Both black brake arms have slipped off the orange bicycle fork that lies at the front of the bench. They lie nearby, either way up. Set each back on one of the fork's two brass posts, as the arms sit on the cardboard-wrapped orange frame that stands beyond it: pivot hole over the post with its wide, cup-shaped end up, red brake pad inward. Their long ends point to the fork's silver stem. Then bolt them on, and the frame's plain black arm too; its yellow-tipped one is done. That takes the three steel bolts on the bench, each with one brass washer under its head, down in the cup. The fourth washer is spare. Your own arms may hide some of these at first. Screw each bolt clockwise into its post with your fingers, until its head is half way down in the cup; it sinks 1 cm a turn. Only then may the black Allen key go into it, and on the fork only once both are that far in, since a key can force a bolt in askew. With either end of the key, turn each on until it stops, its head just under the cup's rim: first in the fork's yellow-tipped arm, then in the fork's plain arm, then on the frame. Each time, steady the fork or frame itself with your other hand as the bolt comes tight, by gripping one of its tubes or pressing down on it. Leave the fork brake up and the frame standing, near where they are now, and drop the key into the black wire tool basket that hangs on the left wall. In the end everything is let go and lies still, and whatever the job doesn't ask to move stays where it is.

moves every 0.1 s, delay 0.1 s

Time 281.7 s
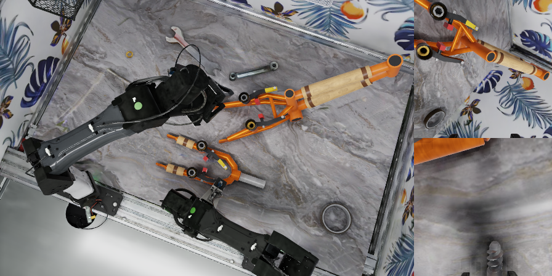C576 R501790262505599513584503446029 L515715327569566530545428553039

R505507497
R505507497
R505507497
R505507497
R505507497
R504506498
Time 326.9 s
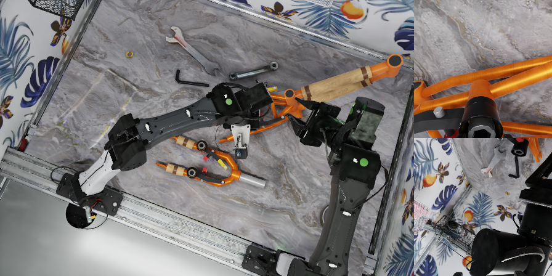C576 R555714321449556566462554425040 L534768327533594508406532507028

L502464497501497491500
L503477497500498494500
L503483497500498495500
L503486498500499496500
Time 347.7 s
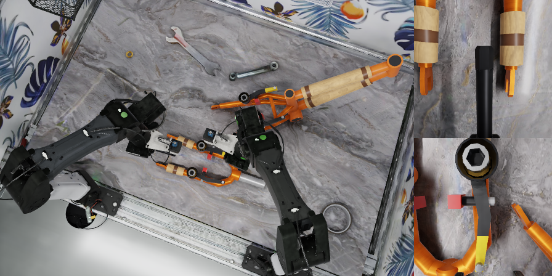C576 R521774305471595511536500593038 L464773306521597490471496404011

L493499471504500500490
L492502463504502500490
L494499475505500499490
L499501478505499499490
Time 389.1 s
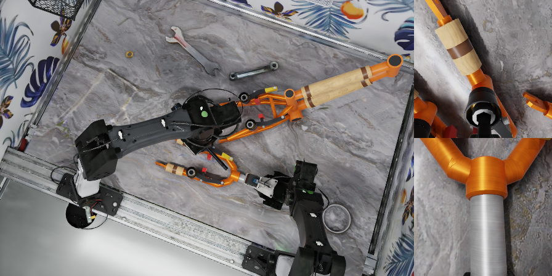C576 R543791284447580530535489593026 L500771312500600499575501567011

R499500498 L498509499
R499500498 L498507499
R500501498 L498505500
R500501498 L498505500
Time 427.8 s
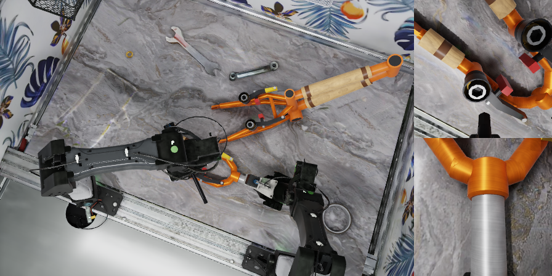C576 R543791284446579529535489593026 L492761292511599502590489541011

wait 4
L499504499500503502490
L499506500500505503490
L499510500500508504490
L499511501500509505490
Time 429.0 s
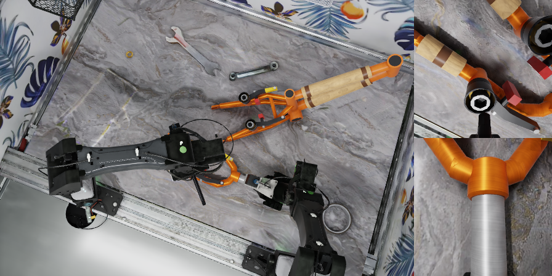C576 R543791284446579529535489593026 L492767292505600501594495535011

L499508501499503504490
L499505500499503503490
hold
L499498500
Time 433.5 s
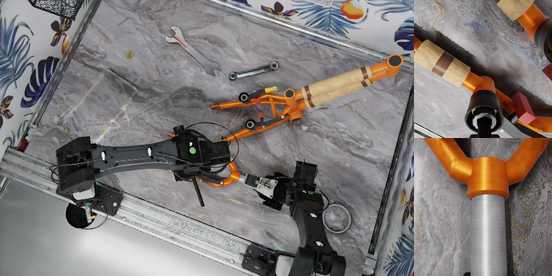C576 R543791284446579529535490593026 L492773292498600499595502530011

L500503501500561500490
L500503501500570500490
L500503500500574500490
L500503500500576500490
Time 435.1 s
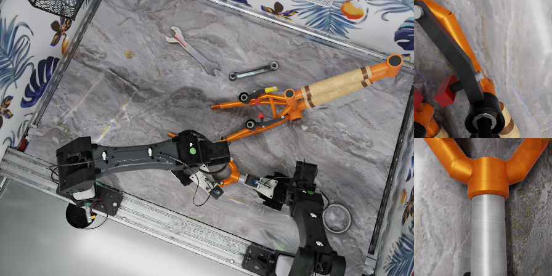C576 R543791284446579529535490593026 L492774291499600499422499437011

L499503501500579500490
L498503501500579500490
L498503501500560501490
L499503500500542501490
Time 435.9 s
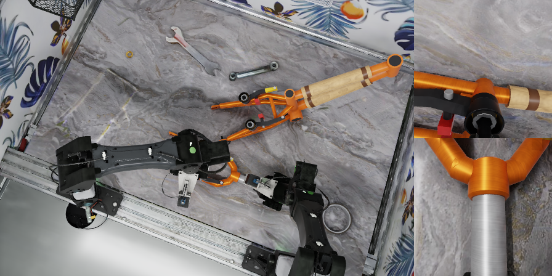C576 R543791283446579529536491593026 L492774292499600499401499516011

R500499502502498499500 L500503499500512501490
R500500502502498499500 L500503499500511501490
R500499502502498499500 L500503499500511501490
R500499502502498499500 L499503499500511501490
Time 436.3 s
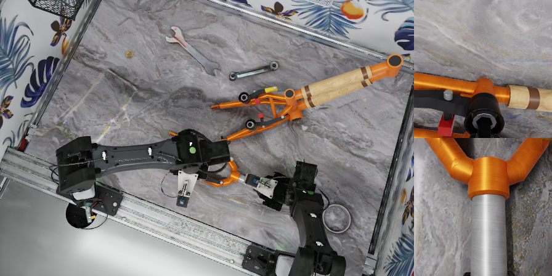C576 R543791283446579529536491593026 L492774292499600499402499519011

R500499502502498499500 L500503499500511501490
R500499502502498499500 L500503499500510501490
R500500502502498499500 L500503499500510501490
R500499502502498499500 L500503499500497501490
R500499502502498499500 L500503499500484501490
R500499502502498499500 L500503499500471501490
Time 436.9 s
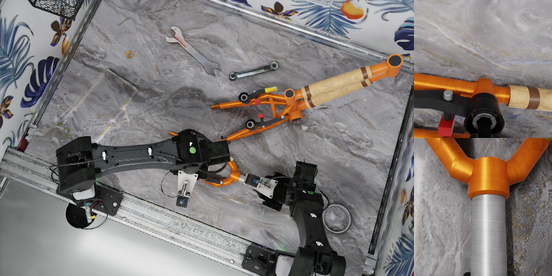C576 R543791283446579529536491593026 L492774292499600499402499518011

R500499502502498499500 L500503500500461501490
R500500502502498499500 L500503500500469501490
R500499502502498499500 L500503500500480501490
R500499502502498499500 L499503499500489501490
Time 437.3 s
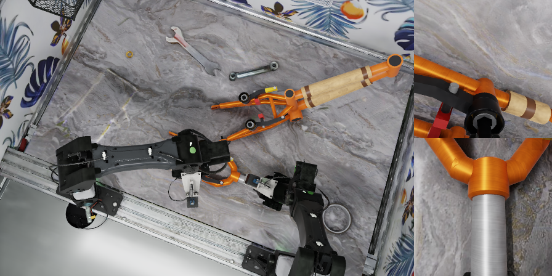C576 R543791283446579529536491593026 L492774292499600499400499493011

R500500502502498499500 L499503499500494501490
R500499502502498499500 L499503499500496501490
R500500502502498499500 L499503500500497501490
R500500502502498499500 L500503500
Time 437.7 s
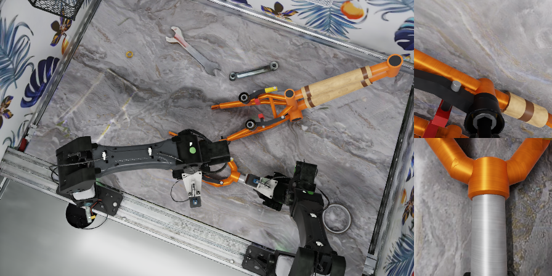C576 R543791283446579529536491593026 L492774292499600499401499485011

R500500502502498499500 L500503500
R500500502502498499500 L499503500
R500500502502498499500 L499503500
R500500502502498499500 L499503500
R500500502502498499500 L499503500
R500499502502498499500 L500503499
R500499502502498499500 L500501500
R500500502502498499500 L499500500
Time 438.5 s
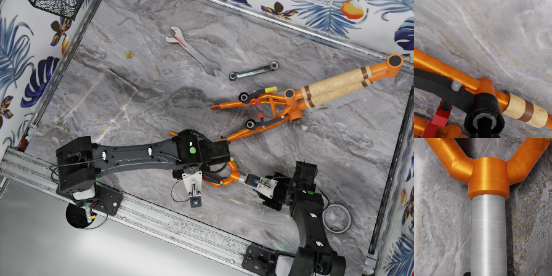C576 R543791283446579529536491593026 L492774292499600499401499484011

R500500502502498499500 L500495500
R500499502502498499500 L500491500
R500500502502498499500 L500484500501499498490
R500500502502498499500 L500477500501499496490
R500499502502498499500 L500469500502500493490
R500500502502498499500 L501460501502500490490
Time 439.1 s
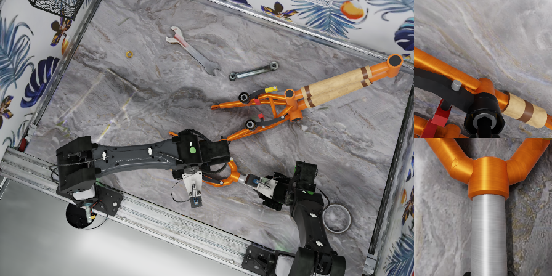C576 R543791283446579529536491593026 L492774292499600499401499483011

R500499502502498499500 L501462501502500490490
R500499502502498499500 L501468500502500492490
R500500502502498499500 L502476500501500494490
R500500502502498499500 L503480500501500495490
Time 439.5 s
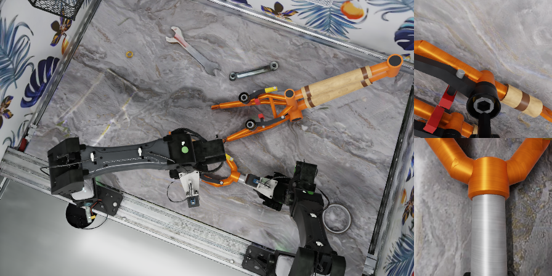C576 R543791283446579529536491593026 L491769292504600501401504483011

R500500502502498499500 L503480500501500495490
R500499502502498499500 L503480500501500495490
R500500502502498499500 L503480500501500495490
R500500502502498499500 L503480500501500495490
R500500502502498499500 L504480500500500495490
R500499502502498499500 L504482500500500495490
R500500502502498499500 L502488500500500497490
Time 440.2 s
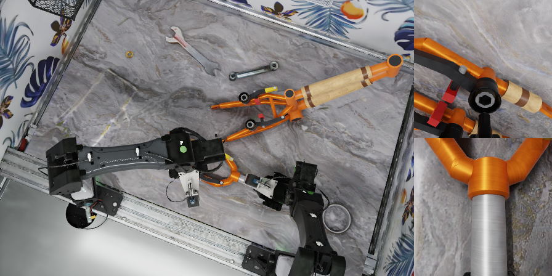C576 R543791283446579529536491593026 L491766292506600501402506483011

R500500502502498499500 L500493499
R500500502502498499500 L501494499
R500500502502498499500 L502494499
R500500502502498499500 L502494499
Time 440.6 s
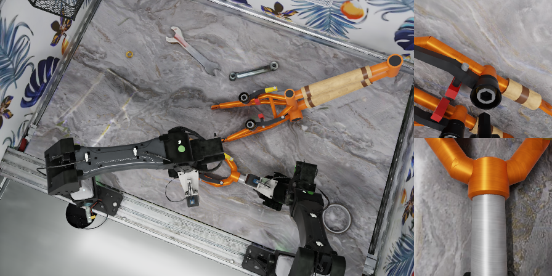C576 R543791283446579529536491593026 L491765292506600502402506483011

R500500502502498499500 L502494500
R500500502502498499500 L502494500
R500500502502498499500 L502495499
R500500502502498499500 L503494499
R500499502502498499500 L502494499
R500500502502498499500 L502495500
R500499502502498499540 L504494501500496497490
R500500502502498499540 L505493502499492497490
R500500500500500500524 L500500500500500500490
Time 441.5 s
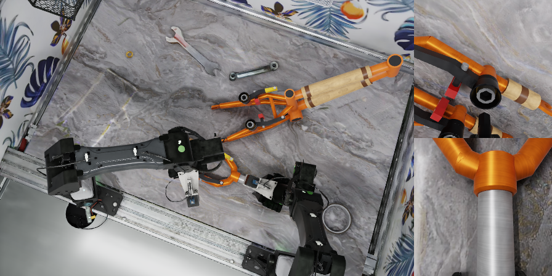C576 R542792282447580526536493593053 L491765292506600502402506482011

R500500500 L500500500500500500490
hold
hold
hold
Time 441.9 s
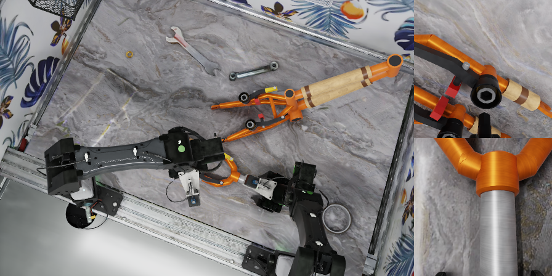C576 R542792282447581526536494593065 L491765292506600502402506480011

hold
R503495500 L501500501500497500490
R507490498 L503499502499493499490
R513480496 L506498505499485498490
R519470499504500500500 L509496506498479497490
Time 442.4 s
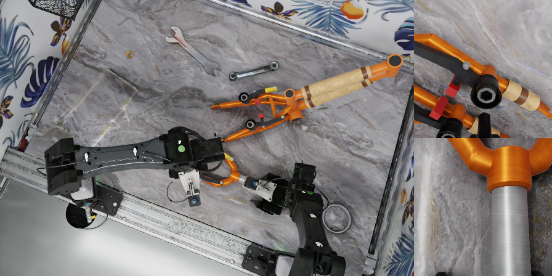C576 R543792278447582522536499593065 L491765292506600502403506478011

R518460509508502503507 L512495508497474496490
R513453518510503506507 L514494510497471496490
R504452528512506511500 L515496511497470496490
R498451536513510516500 L515498510496469496490
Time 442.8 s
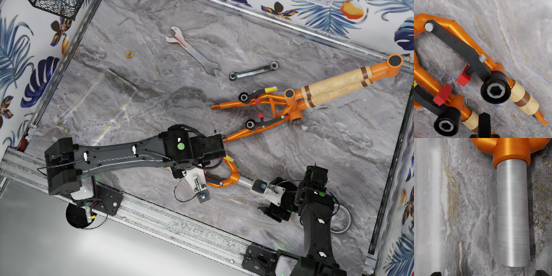C576 R548787274448583517539505592072 L493763294509600502410509457011

R493450543514514520500 L514498510496469496490
R491449548514517523500 L514497510495469496490
R493448552515519524500 L516496510495469496490
R495447554515520525500 L516497510495469495490
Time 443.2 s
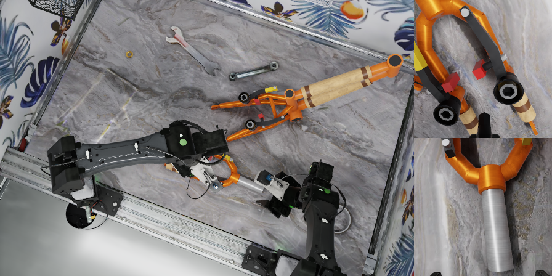C576 R545779278439576523549513586072 L496762296510599503426510434011

R499447556516521525500 L515497509494469495490
R502446556517521525500 L515497509494469495490
R506446556518521524500 L518496510494469495490
R508446554518520524500 L518497510494469494490
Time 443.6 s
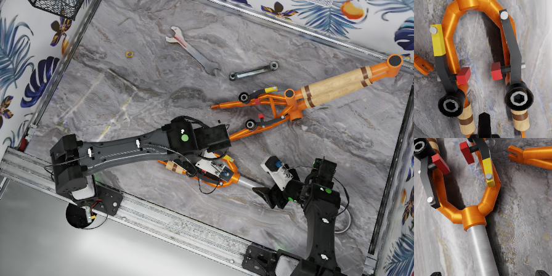C576 R543774286432565535563526573072 L498761299513599503447510416011

R510447551518519524500 L517497510494469494490
R511447548518519524500 L516497510493469494490
R514446546519518524500 L519496511493469494490
R516444545520518523500 L519496511493470494490
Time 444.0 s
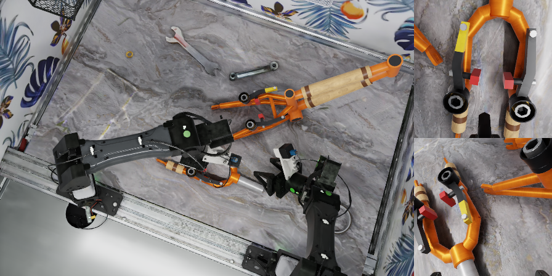C576 R545770295431552550572541556072 L501760301515599503473508404011

R520443544520517522500 L519497511494470494490
R522442543521516521500 L518497511494470494490
R525442541521515520500 L518497512493469493490
R526444539521515519500 L519496513493469493490
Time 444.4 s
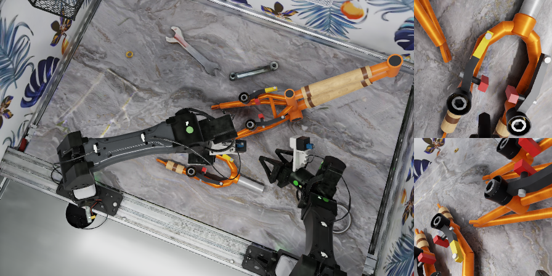C576 R549766304435538566573557538072 L504758303518598504500504400011

R527445535521514517500 L519496513493471493490
R526445531521512514500 L519496511494474493490
R525446527521510509500 L517497509495477494490
R523448523521508506500 L515498509496481495490
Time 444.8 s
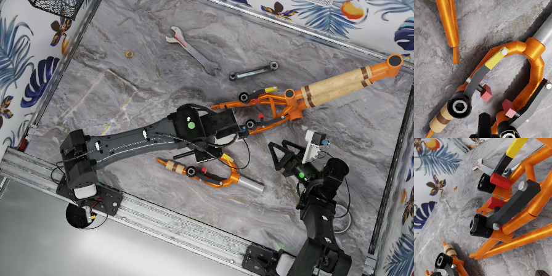C576 R554764311441527576566571526072 L507757305520598504523499403011

R520452518521507503500 L514499509496484495490
R517456515520505501500 L513499509497487496490
R516457512519504499500 L512499509497488496490
R516457512519504498500 L512499508498489496490
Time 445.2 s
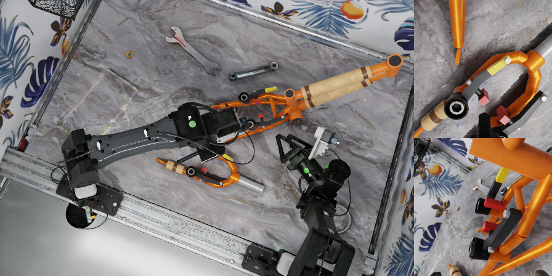C576 R559762315447520583560578520072 L508757306522598504538495407011

R516458511519504498500 L511500508498490496490
R514459511519503497500 L511500508498490496490
R512460509518501496500 L511500508498493496490
R509460506519500494500 L511500508499495496490
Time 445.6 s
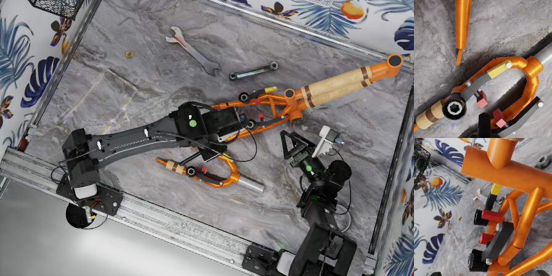C576 R561761317451517586556581516072 L509756306522597504545493411011

R507460505519499493500 L511500507499496496490
R506461505519499492500 L511500507500497497490
R506463504518498492500 L511500506500497497490
R506464504518498492500 L510500506500498497490
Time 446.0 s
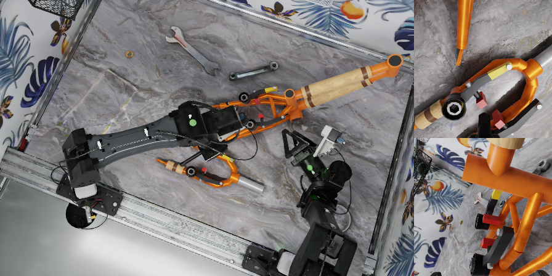C576 R562760318453515587555582516072 L509756307523597504547492412011

R505464504518498492500 L509500506500498497490
R505464504518498492500 L509500506500498497490
R505463504518498492500 L509500506500498497490
R505464504518498492500 L509500506500498497490
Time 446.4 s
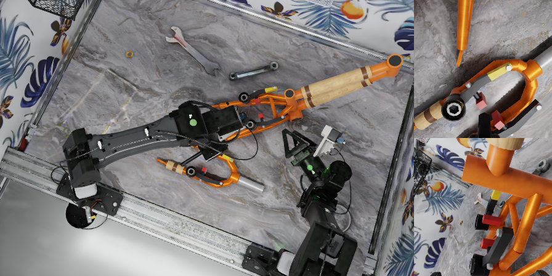C576 R562760318453515587555582516072 L510756307523597504548492412011

R505464503517498492500 L509500506500498497490
R505464503517498491500 L509500506500498497490
R505464503517498491500 L508500505500498497490
R505464503517498491500 L506500504
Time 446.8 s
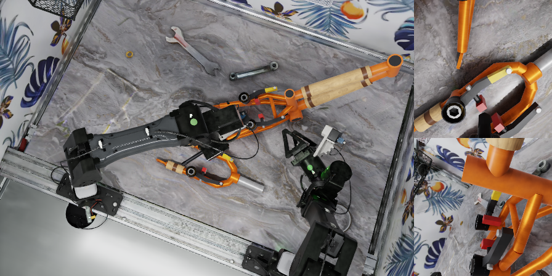C576 R562760318453515587555582516072 L511756308524597504548492413011

R505463503518498491500 L504499502
R505463503518498491500 L503500501
R504463503518497491500 L502500501
R503464503517497492500
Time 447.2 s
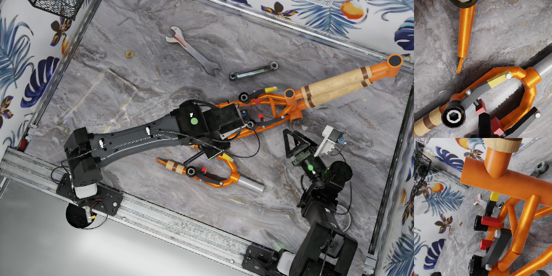C576 R563760318453515587555582515072 L511756308525597504549491413011

R502464503517497492500
R502464503517497492500
R502464503517497492500
R502465503517497492500
R502465503517497492500
R501465503517497492500
R501466503516497492500
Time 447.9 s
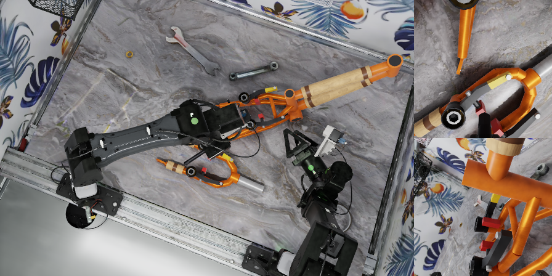C576 R563759318454514587556581516072 L512756308525597504549491413011

R501466503516497492500
R501466503516497492500
R501466503516497492500
R502466503516497492500
R502466503516497492500
R502467503515497492500
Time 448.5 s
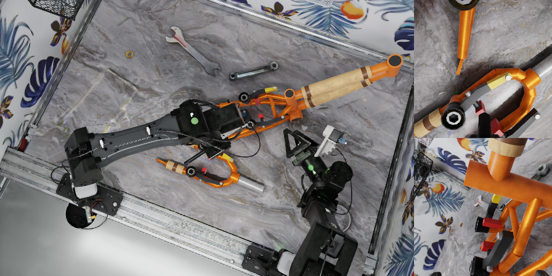C576 R563759318453514587556581517072 L512756308525597504549491413011

R502468503515497493500
R501468503515497493500
R502468503515497493500
R502469503514498493500
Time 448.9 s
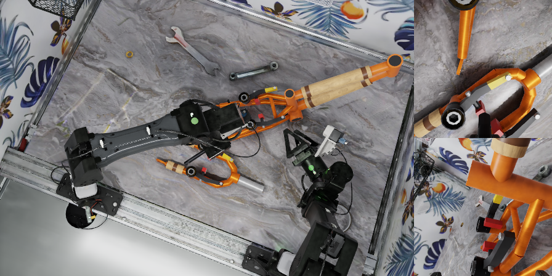C576 R563758318453513587556581518072 L512756308525597504549491413011

R502470503514498493500
R502470504514498493500
R502470504514498493500
R502470504514498493500
R502470504514498493500
R500500500500500500500
R500500500
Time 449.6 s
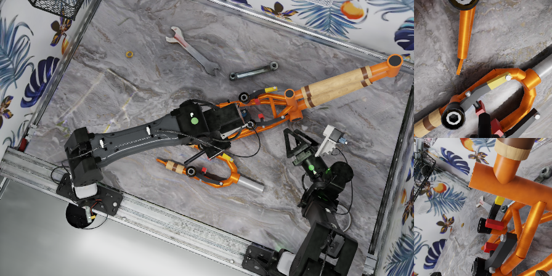C576 R563758318453512587556580519072 L512756308525597504549491413011

hold
R500498500
R501495501503500498500
R501494501504500498500
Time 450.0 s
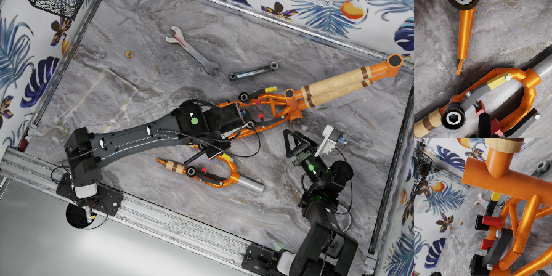C576 R563759318452515587555582516072 L512756308525597504549491413011

R501493501504500498500
R505491503504503499500 L501499501499496499490
R509488505504505500500 L503499502498493499490
R520482510503511503500 L506497505496486498490
R529475515503516505500 L508497506495481497490
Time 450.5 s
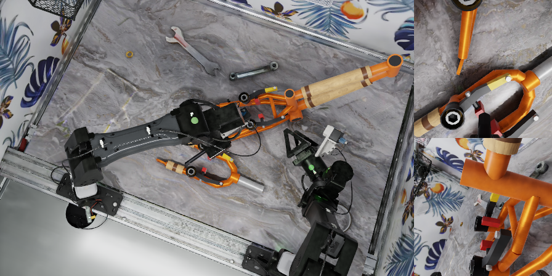C576 R563759318453515587555582515072 L512756309526597504551490415011

R536469519503520507500 L508497507494477497490
R539467520502522508500 L508497506493475496490
R540470519501523510500 L509496507492474496490
R541473519500523511500 L509496507492473496490
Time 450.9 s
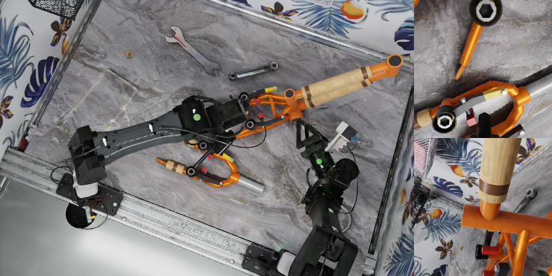C576 R571753323466513593552585507072 L515755311528596505567485427011

R531481513500518508500 L510496507492473496490
R520488507501512505500 L509497507492473496490
R511492503501507503500 L509497507491474496490
R507492502502504501500 L509496508491473496490
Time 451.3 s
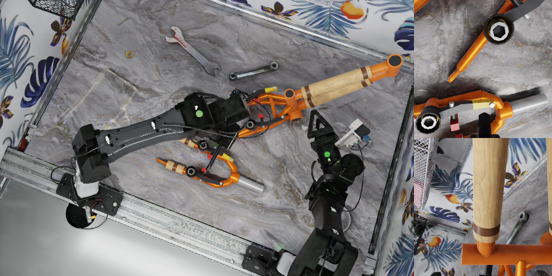C576 R579749327481512597545589497072 L518754313531595506582477448011

R505491501503503500500 L509496507491473495490
R505490502503502500500 L509497506491473496490
R504489502504502500500 L509497506491474496490
R504489502504502499500 L510497508491474496490
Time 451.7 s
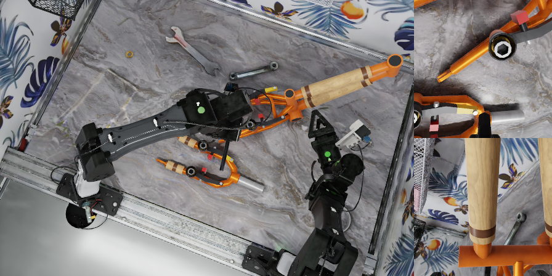C576 R580749327483513598544590495072 L521752316533594506591469473011

R504489502504502499500 L508497508491474496490
R504489502504502499500 L508497508491474496490
R504489502504502499500 L508497507490474495490
R504489502504502499500 L509497507490474495490
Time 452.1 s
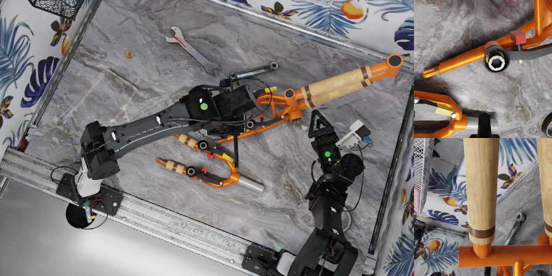C576 R580750327483514598543590495072 L524751318536593507593464499011

R504489501504501499500 L509498507490474495490
R503489501504501499500 L510497508490474495490
R503489501504501498500 L510497508490474495490
R503489502504501498500 L509497508489474495490
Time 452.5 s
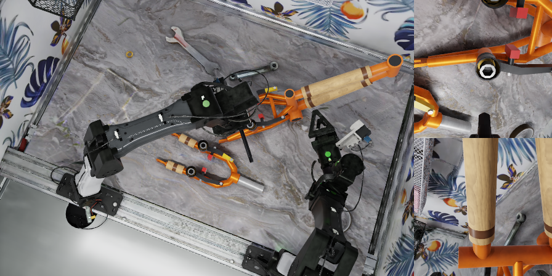C576 R580750327484514598543590495072 L527750321540591508587460529011

R503489502504501498500 L509497508489474495490
R503489502504501498500 L509498507489474496490
R503489502504501498500 L508501507490476497490
R503489501504501498500 L507505505490478498490
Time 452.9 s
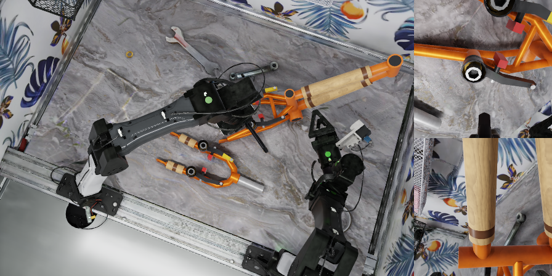C576 R581750327484514598543590495072 L531748323543590510574459553011

R503489501504501498500 L502511503492485501490
R502491501503501499500 L501513502495490502490
R502492501503501499500 L500513501497495503490
R502493501 L499512501498497503490
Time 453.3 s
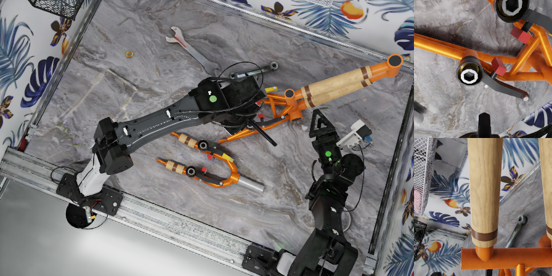C576 R581749327484513598543590495072 L533750324542590509565463567011

R501494501 L500512501499498503490
R501494501 L500511501499499503490
R501494501 L499509501
R501495501 L499506500
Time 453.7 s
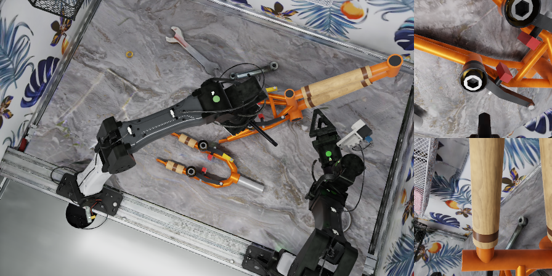C576 R581748327485512598543590496072 L533753325540591508564465568011

R501495500 L498503500
R501495500 L498503500
R501495501 L498503500
R501495500 L498503500
R501495500 L498503500
R501495500 L498503500
R501495500 L498503500
R501495500 L498503500
R501496500 L498503500
R501496500 L498503500
